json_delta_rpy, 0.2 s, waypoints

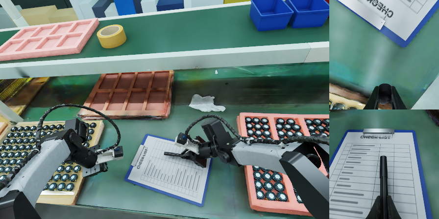R 322 68 43, 7 80 -60, 99 -11 -2, 12. L 237 362 85, 13 -10 -99, -93 -37 -9, 20. Camera -1 5 708, 63 19 -75, 12 -98 -15

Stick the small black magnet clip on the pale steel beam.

{"right": {"position": {"x": 39.9, "y": -17.1, "z": 18.5}, "rotation": {"roll": 2.2, "pitch": -2.2, "yaw": -9.8}, "grip": 0.05}, "left": {"position": {"x": 21.9, "y": -16.0, "z": 28.3}, "rotation": {"roll": -5.5, "pitch": -6.9, "yaw": 5.7}, "grip": 0.00}}
